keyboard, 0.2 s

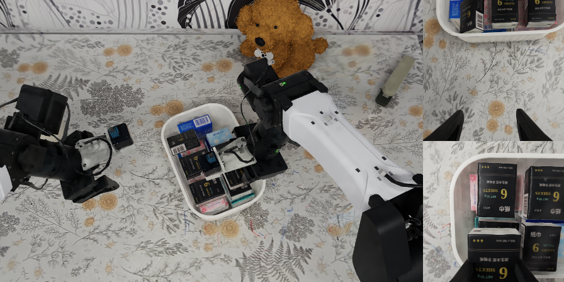R 54 706 282, -29 95 -12, -38 0 92, 39. L -199 679 272, 43 88 21, 37 3 -93, 60. Camera 808, -1 90 44, 100 1 0

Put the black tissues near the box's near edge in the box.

R> f3 x14
